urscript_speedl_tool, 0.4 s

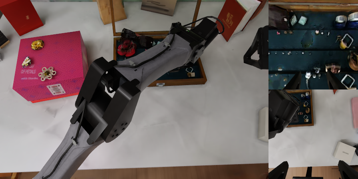R 271 254 217, 0 90 44, 100 0 0, 92. L 141 500 413, -2 82 57, 100 -1 6, 47. Camera 559, 0 87 49, 100 0 0

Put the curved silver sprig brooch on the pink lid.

speedl(in_tool([0.000, 0.000, 0.000, 0.00, 0.00, 0.00]), a=5) # right
rq_move(0) # right
speedl(in_tool([0.001, -0.001, 0.000, 0.00, 0.02, 0.00]), a=5) # left
rq_move(126) # left
